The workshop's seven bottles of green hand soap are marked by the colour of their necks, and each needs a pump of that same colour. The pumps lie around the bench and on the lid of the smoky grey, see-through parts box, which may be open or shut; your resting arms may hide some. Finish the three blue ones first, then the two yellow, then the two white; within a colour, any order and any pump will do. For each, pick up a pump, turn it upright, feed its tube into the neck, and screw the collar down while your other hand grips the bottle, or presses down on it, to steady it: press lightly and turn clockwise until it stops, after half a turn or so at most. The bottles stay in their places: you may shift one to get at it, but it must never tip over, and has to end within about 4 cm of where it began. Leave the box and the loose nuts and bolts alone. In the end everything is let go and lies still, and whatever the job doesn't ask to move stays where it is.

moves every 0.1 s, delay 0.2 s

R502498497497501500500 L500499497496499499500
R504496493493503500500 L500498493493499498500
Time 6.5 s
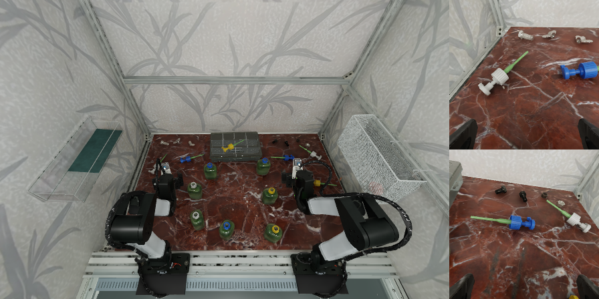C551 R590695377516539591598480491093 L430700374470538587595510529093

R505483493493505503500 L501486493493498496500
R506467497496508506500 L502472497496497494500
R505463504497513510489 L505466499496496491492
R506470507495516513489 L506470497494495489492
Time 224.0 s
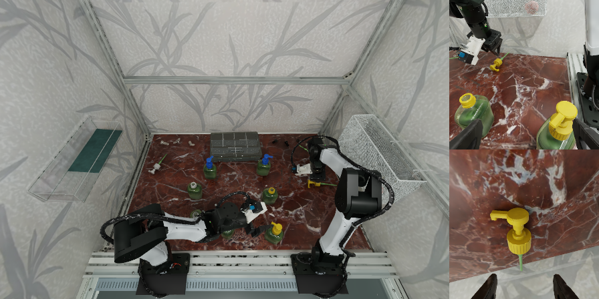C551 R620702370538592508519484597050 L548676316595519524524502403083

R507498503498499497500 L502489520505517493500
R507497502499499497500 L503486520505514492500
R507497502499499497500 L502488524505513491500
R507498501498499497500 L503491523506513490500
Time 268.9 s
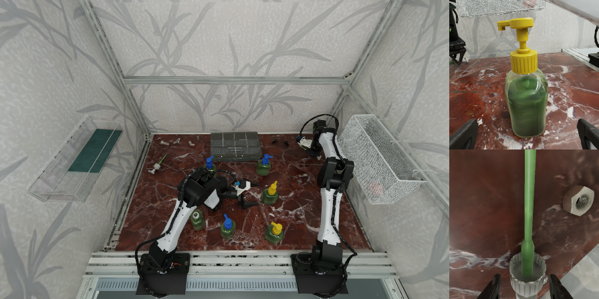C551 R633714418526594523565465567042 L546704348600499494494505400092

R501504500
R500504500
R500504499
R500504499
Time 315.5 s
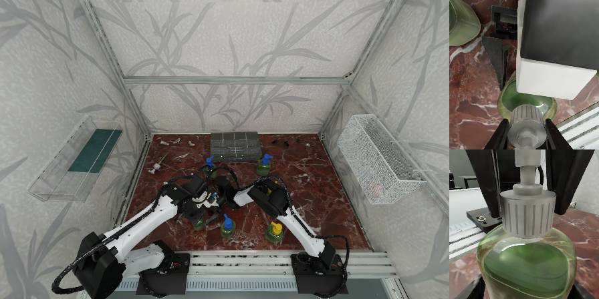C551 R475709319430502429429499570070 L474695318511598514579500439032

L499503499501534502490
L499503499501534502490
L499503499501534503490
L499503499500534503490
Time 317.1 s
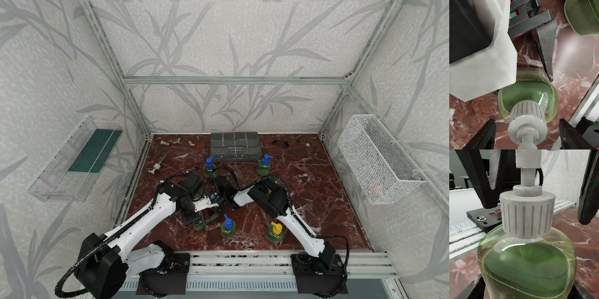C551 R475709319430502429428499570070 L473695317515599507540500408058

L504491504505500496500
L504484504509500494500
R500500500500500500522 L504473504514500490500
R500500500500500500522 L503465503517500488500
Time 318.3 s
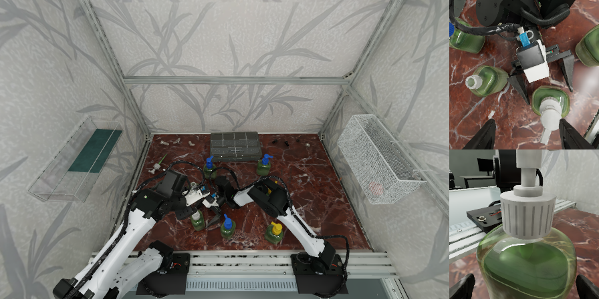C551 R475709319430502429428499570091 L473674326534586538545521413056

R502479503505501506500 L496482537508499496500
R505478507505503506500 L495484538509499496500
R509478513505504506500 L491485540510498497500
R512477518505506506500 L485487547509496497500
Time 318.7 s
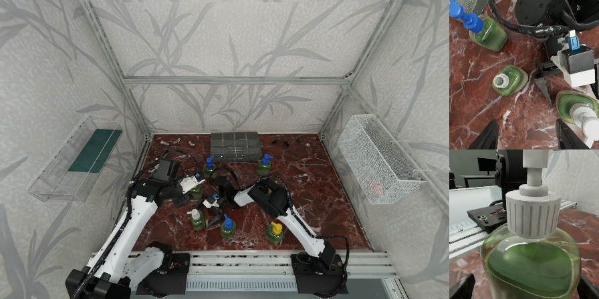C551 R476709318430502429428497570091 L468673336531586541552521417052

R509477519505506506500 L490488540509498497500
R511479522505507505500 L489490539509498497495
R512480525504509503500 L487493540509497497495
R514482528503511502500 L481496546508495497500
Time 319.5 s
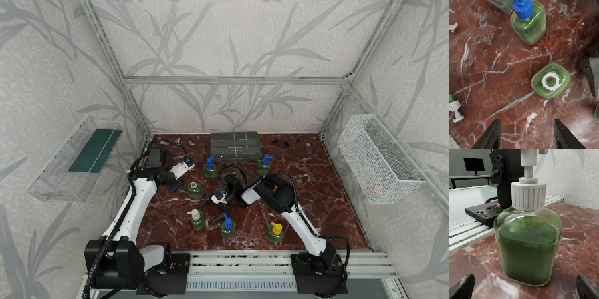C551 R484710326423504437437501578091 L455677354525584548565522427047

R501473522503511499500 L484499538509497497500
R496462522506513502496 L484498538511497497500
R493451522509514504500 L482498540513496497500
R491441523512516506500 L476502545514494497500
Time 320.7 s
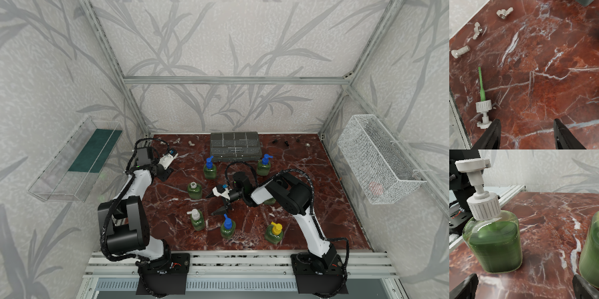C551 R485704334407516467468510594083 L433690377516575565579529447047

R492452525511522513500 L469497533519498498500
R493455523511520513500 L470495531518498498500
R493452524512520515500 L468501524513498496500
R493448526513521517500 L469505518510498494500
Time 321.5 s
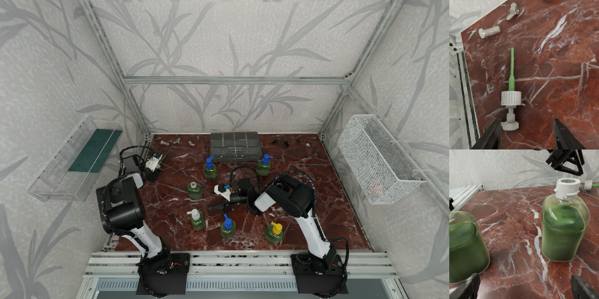C551 R485706342402519504505507600082 L412703384512566574588528462047

R490461522511514518500 L486495523507501499500
R491461522512512518500 L494499517505502499500
R491462522512511518500 L497501516504503499500
R490456519512509518500 L497498515505502500500
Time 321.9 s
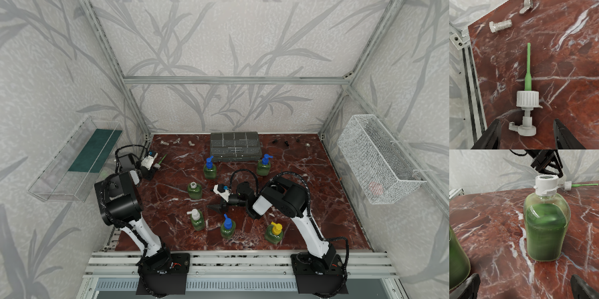C551 R484710345403518516517506598082 L407705388511565575589527464047

R488451516512506518500 L497493514506502500500
R489455514511504516500 L498490513506502500500
R490458513510503514500 L498490513506502500500
R490461511509503513500 L498490513506502500500
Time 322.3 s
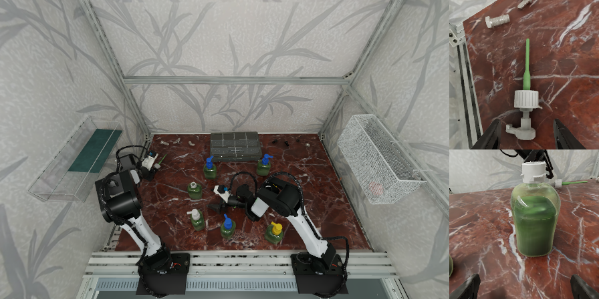C551 R484712347403515521522505597081 L407707389511566574589526463047

R491464510508502512500 L498490513506502500500
R491467510508502512500 L498491511505502501500
R492468509507502511500 L499494507504502501500
R493468508506502511500 L499497503
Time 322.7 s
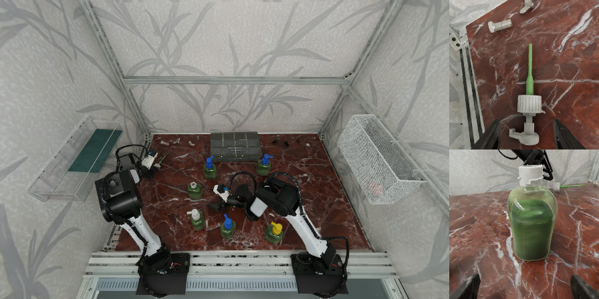C551 R483712348403513522523504597081 L406705391512563576589527463047

R493469508506502510500
R493469508506502510500
R494469508505502510500
R494469507505502510500
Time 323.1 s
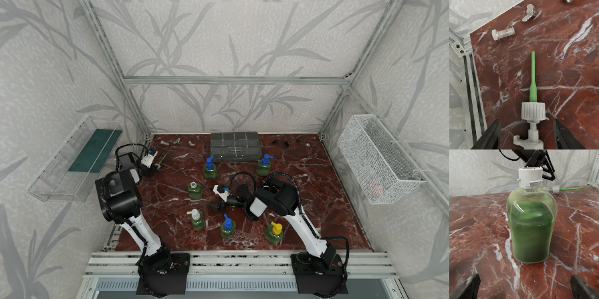C551 R482712348403512522523503597081 L407704392513562578589528463047

R494469507505502510500
R494470507505502509500
R495471505506501509500
R496473503506501508500
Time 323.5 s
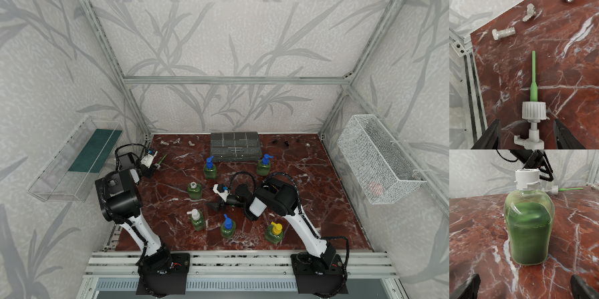C551 R482711349403511523524504597081 L406704392513562578589528463047

R497476502506500507500
R498481501505500505500
R499486501504500503500
R500489501503500502500
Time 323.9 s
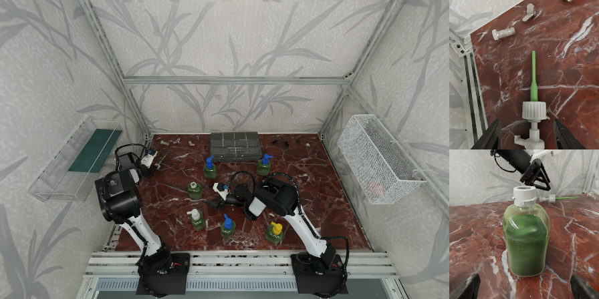C551 R481707350403505524524502597081 L406704392513562578588528463047

R500492501
R500493501
R500494501
R500495501
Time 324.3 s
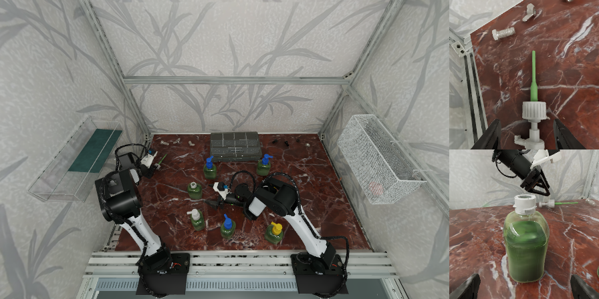C551 R481706350403503524524502597081 L406704392513562578588528463047

R500498500
hold
R500502500
R500502500
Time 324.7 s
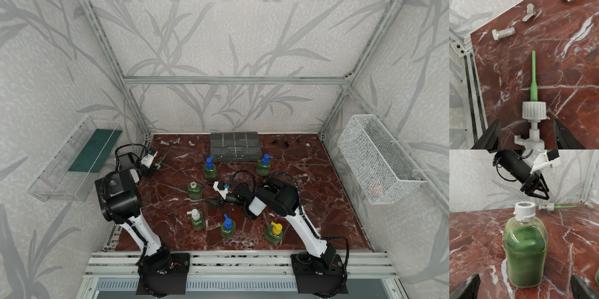C551 R481704350403502524524501597081 L406704392513562578588528463047

R500502500
R500502500
R500502500
R500502500
R500502500 L500510503498500498500
R500502500 L501519505496500497500
L501519505496500497500
R500502500 L503519505496500498500
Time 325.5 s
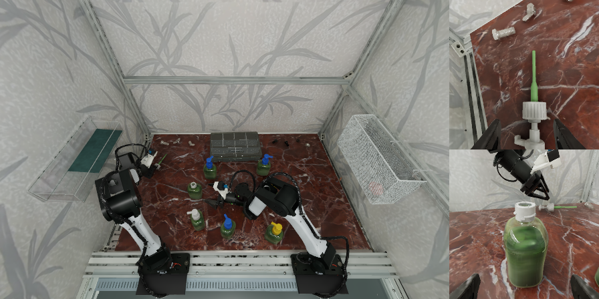C551 R481704350403502524524500597081 L406705393513562577589528463047

L504514505497501498500
L504513507
L504513506498501498500
L505510504
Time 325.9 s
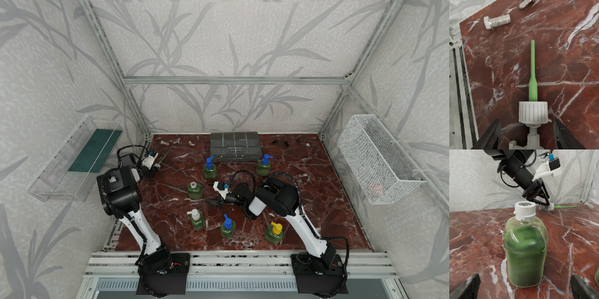C551 R481705350403502524524500597081 L405712394515565575589524462047

L505506505
L505505506499501499500
L506506507
L506508507
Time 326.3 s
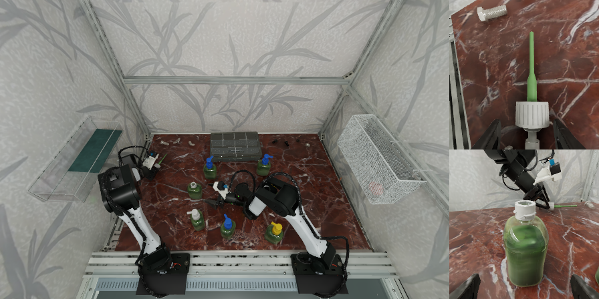C551 R481705350403503524524501597081 L405715395515566573589523461047

L506509504498501499500
L505506503
L504502503
L504501502
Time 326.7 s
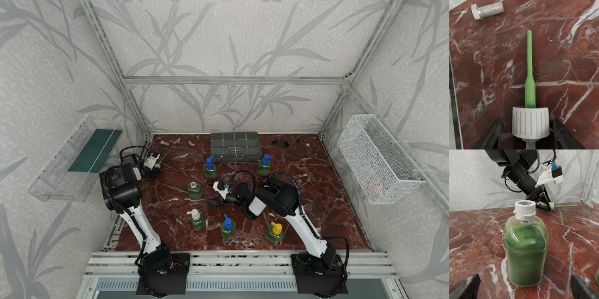C551 R481705350403503524524501597081 L406717396516567573589522460047

L505502501
L504502501
L502502500
hold
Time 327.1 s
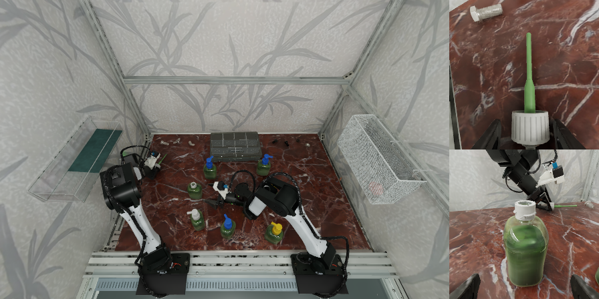C551 R481705350403503524524501597081 L407717397517567573589522459047

hold
hold
hold
hold
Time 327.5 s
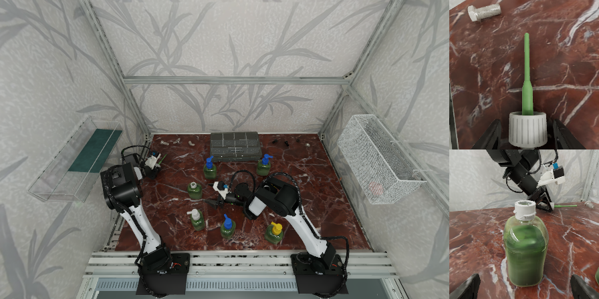C551 R481705350403503524524501597081 L407717396517567572589521460047

hold
L500500500500500500460
L500500500500500500460
L500500500500500500469
L500499500500500500469
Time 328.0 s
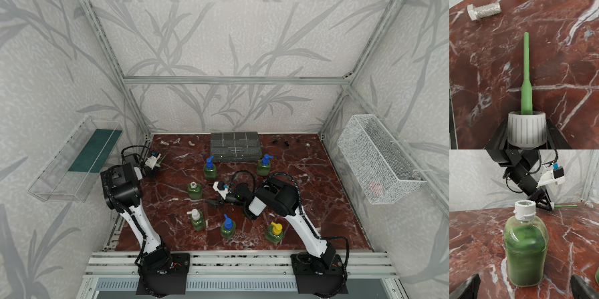C551 R481705350403503524524501597081 L407717396517567572589521460032

L500499500500500500469
L500492494497498498490
L500484487495496497490
L507476482493490494490
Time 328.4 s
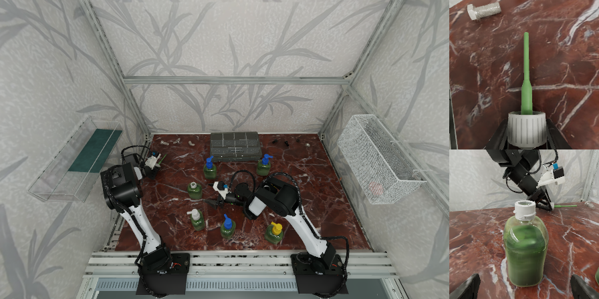C551 R481705350403503524524501597081 L407717396517567572589521460032

L515469479492484492490
L525461483492481491490
L535460487492481489490
L536469487490481486490
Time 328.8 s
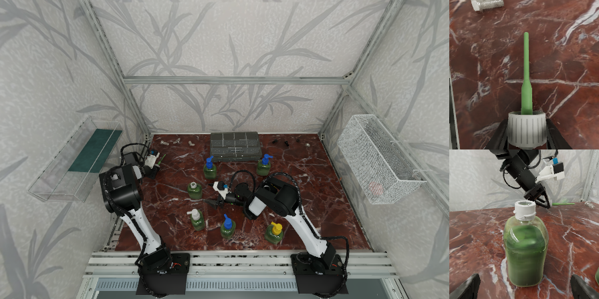C551 R481705350403503524524501597081 L410711392513572568594512469032

L533477484488480484490
L527483482485480482490
L525482484485481482490
L522477486486481482490
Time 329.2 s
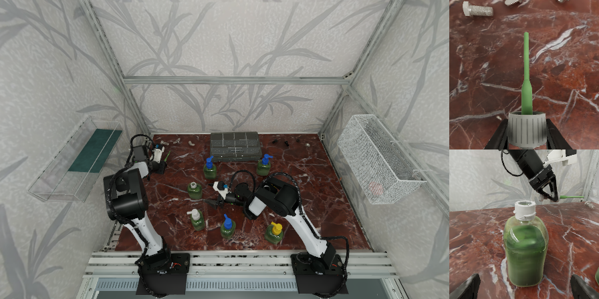C551 R481705350403503524524501597081 L422705390514578561599495484032

L522474486487482482490
L521472485487482482490
L520471484486482482490
L520470483486482482490
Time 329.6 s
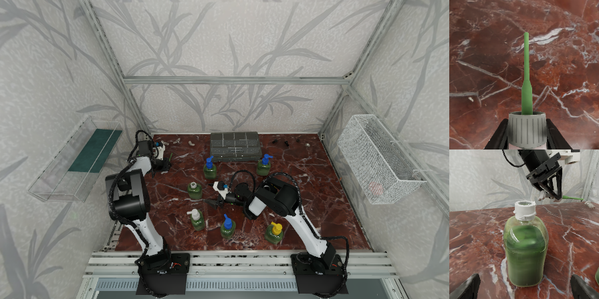C551 R481705350403503524524501597081 L429701387518583552597477503032

L520469482486482481490
L520470481486482481490
L519469480486482480490
L519468479486482480490
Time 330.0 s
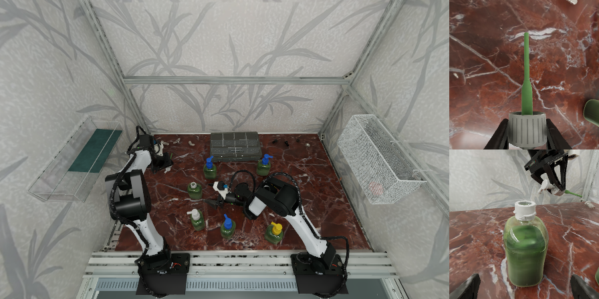C551 R481705350403503524524501597081 L433695385523587544590464524032

L519468479486483480490
L520468478486483481490
L520468477486482481490
L520469476486482480490
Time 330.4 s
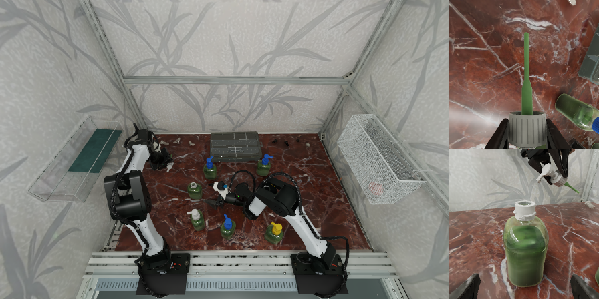C551 R481705350403503524524501597081 L437688382531587538577454545032

L520467475486482480490
L521464475486482480490
L521462475487483481490
L523462474487483481490
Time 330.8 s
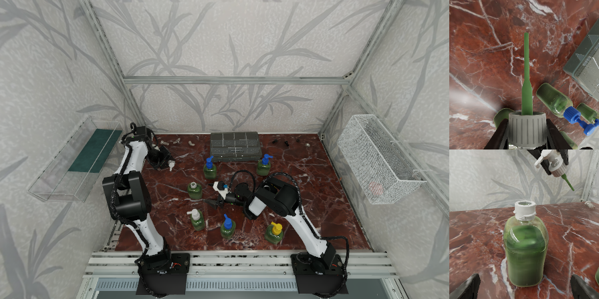C551 R481705350403503524524501597081 L441682378539587532559450564032

L524463473486483481490
L526464473485482481490
L526465473485482481490
L528467472484481481490
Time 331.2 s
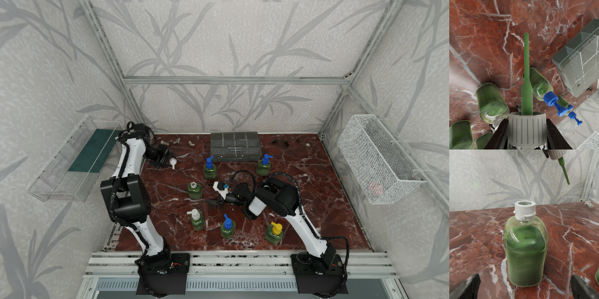C551 R481705350403503524524501597081 L445674374546584529539452579032

L529467471483482480490
L530467472483482481490
L529467473483481481490
L529467474483481481490
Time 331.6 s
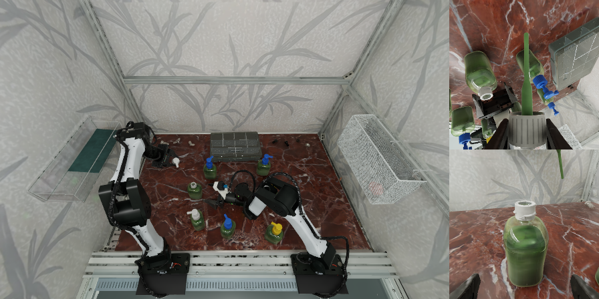C551 R481705350403503524524501597081 L451668370553581526519458589032

L529467474484481481490
L528468477485482481490
L528469479486482480490
L527474479485483480490
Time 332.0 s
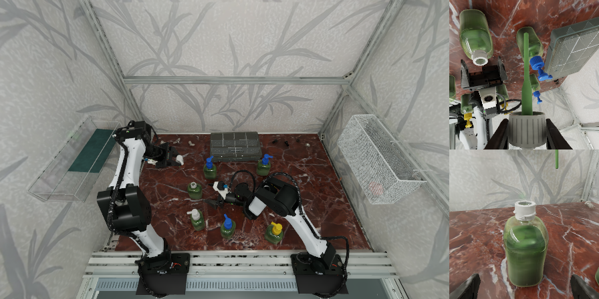C551 R481705350403503524524501597081 L458660366560575527494471595032

L527478478484483480490
L523488481487485482490
L520496483490487485490
L514508486493491489490
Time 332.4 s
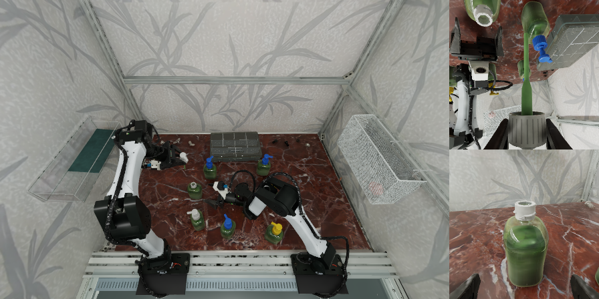C551 R481705350403503524524501597081 L464654363565570528477482596032

L510513490495495492490
L508515492497498494490
L507511493499499495490
L507508491499500495490
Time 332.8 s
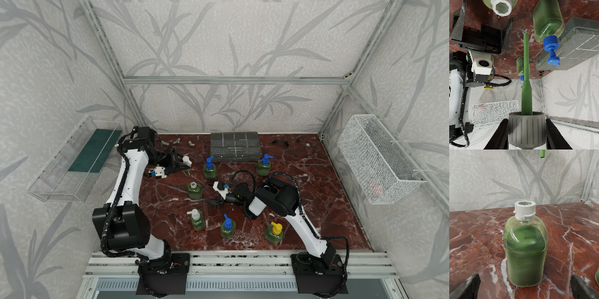C551 R481705350403503524524501597081 L466659360567568529467492594032

L507504489499500495490
L507502488498501495490
L507502487497501495490
L507502486497501495490
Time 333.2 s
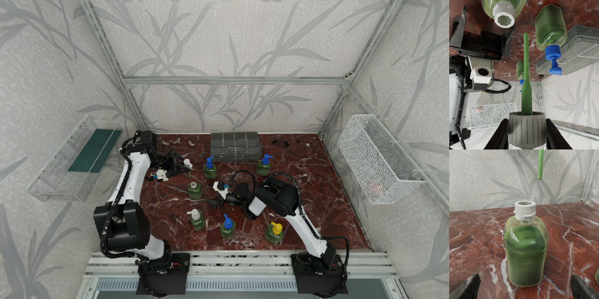C551 R481705350403503524524501597081 L466664360567568529465494594032

L507504486496501495490
L507504486496501495490
L507500487498501495490
L507499488498501496490
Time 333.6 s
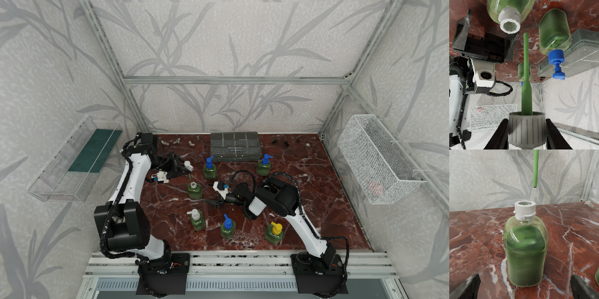C551 R481705350403503524524501597081 L467666359568568527465497594032

L507497489499501496490
L507495489499501496490
L507495489499501496490
L507496489499501496490
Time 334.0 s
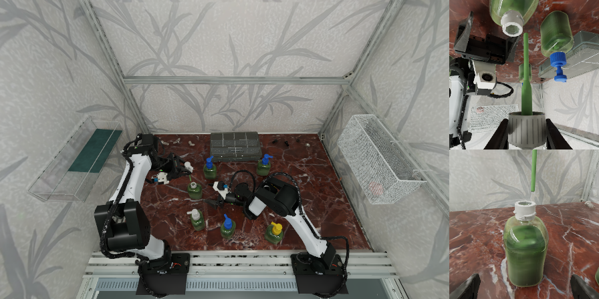C551 R481705350403503524524501597081 L467666359568568527465497594032

L506496490499501496490
L504497493498501497490
L502499496
L501501498
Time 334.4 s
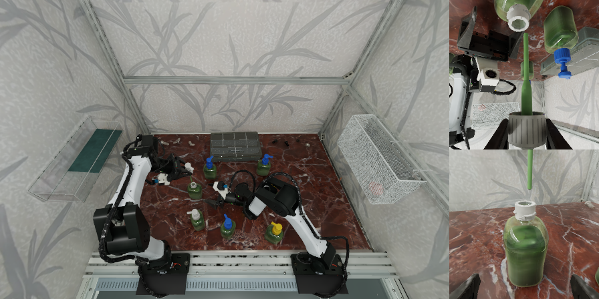C551 R481705350403503524524501597081 L468665356570566527466497594032

hold
hold
hold
hold
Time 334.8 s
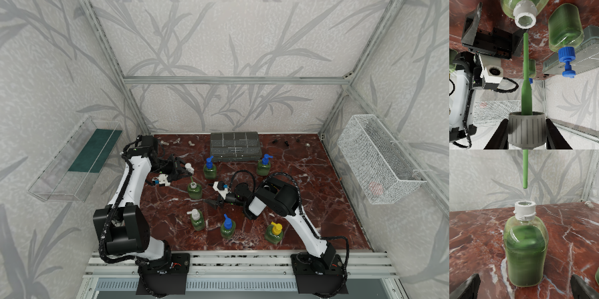C551 R481705350403503524524501597081 L469665356571566526466500594032

hold
L499501502
L499501502
hold
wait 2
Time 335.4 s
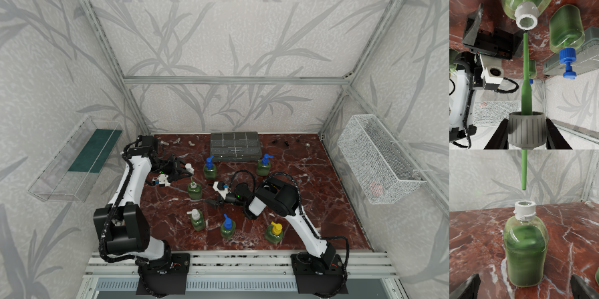C551 R481705350403503524524501597081 L469666356571566525466501594032

hold
hold
hold
hold
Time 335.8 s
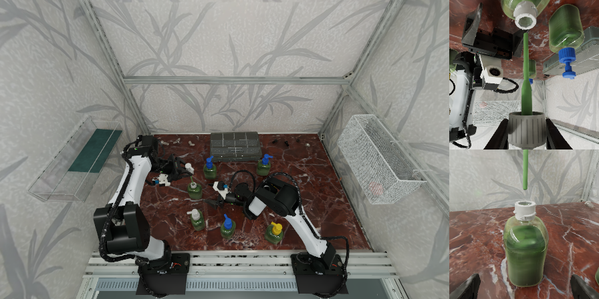C551 R481705350403503524524501597081 L469665356571566525466500594032

hold
L500503501
L501505502498500500490
L501507503
L500509504497500500490
L500509504497500500490
L500509504497500500490
L501509504497500500490
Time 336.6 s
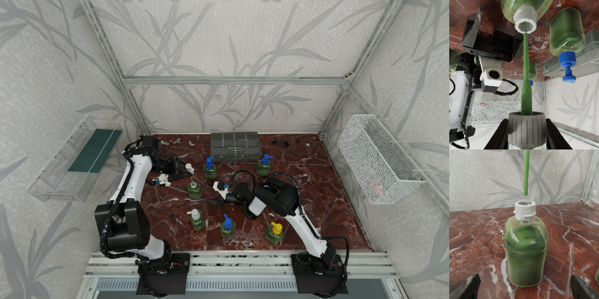C551 R481705350403503524524501597081 L468668357571567523466503594032

L501508503497500500490
L501508503
L500508504498500500490
L500506503
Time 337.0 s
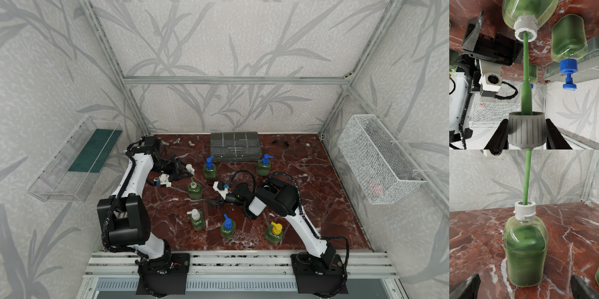C551 R481705350403503524524501597081 L468670357571567521467507594032

L500504502
L501501502
L501500501
hold
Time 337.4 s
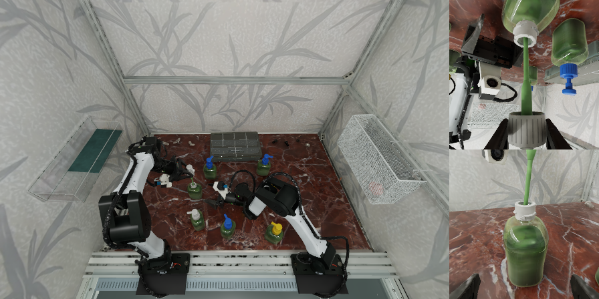C551 R481705350403503524524501597081 L468672358572567519467509594032

L501503500
L501506499502500500490
L500507498
L500510496503500500490
L501509495504500500490
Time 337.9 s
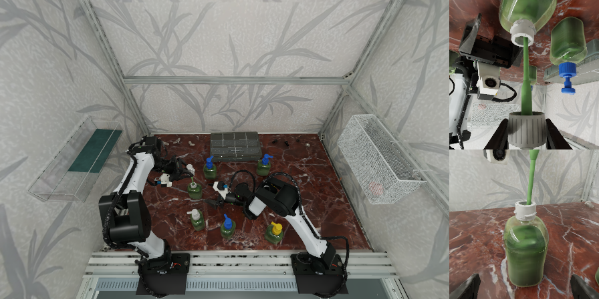C551 R481705350403503524524501597081 L469673358571567520467508594032

L501507495505500500490
L501505495506500500490
L500504496507499500490
L500504495506499500490
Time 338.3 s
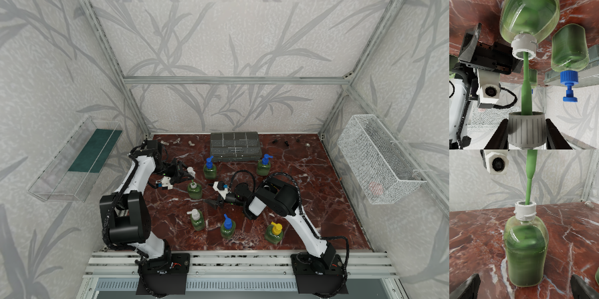C551 R481705350403503524524501597081 L469676357571567521467506594032

R498501501 L500504496505499500490
R495501501 L501504497505500500490
R493502502 L501504497504500500490
R491504502 L500505496503499500490
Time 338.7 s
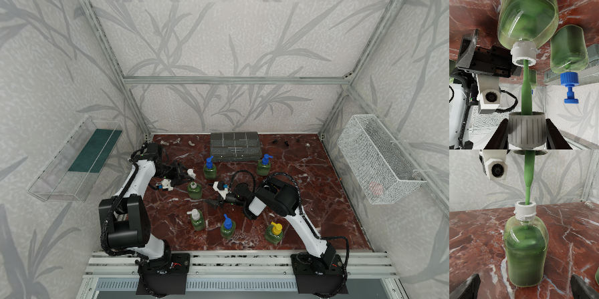C551 R480704350403502524524500597081 L469678357571566524467502594032

R491508501 L500505497503499500490
R493512501498501498500 L500505497
R493515501497501497500 L500506497
R493516502497501497500 L500506497
